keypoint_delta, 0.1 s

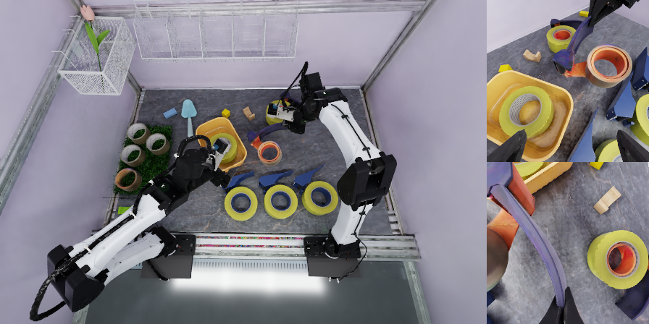R 138 694 433, -41 88 21, 19 -14 97, 3. L -77 659 274, 55 57 61, 75 0 -67, 91. Camera 851, -3 93 38, 100 3 0

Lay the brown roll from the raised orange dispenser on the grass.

R502490497497496513496496504 L525508507508489501503486509
